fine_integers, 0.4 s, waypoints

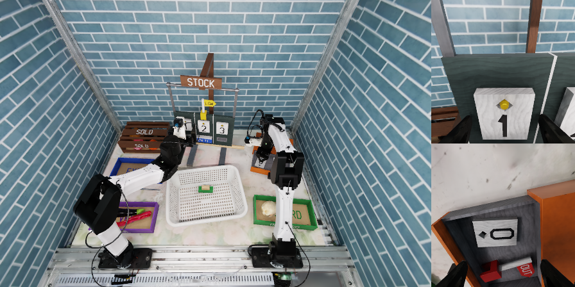R 479 -320 83, 4 -2 -100, 89 -45 4, 80. L 479 79 293, 99 -15 0, -15 -99 0, 75. Camera -126 -51 893, 64 -1 -76, -1 -100 1
47851,-32048,8251,26392,16300,276,7988,47862,7859,29343,21393,-1576,21481,7466

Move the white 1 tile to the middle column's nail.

47203,-31692,7628,26514,16696,21,8014,47849,7870,29321,21391,-1580,21487,7490
